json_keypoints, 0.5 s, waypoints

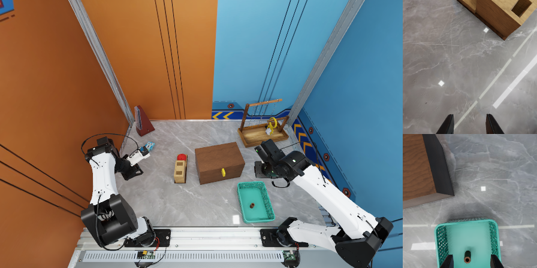R 228 -204 209, 43 -1 -90, -2 -100 0, 36. L 250 359 173, 27 -32 -91, -77 -64 0, 31. Camera -127 59 879, 65 1 -76, 0 -100 -1
{"right": {"points": [177.1, -203.0, 317.3, 228.8, -176.5, 208.7, 227.5, -232.0, 208.7]}, "left": {"points": [217.1, 397.3, 282.0, 230.4, 342.3, 173.0, 269.7, 375.4, 173.3]}}

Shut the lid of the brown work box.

{"right": {"points": [170.0, -206.0, 320.7, 220.6, -178.5, 211.8, 220.3, -234.6, 211.9]}, "left": {"points": [217.1, 397.2, 281.8, 230.2, 342.1, 172.9, 269.9, 375.5, 173.2]}}
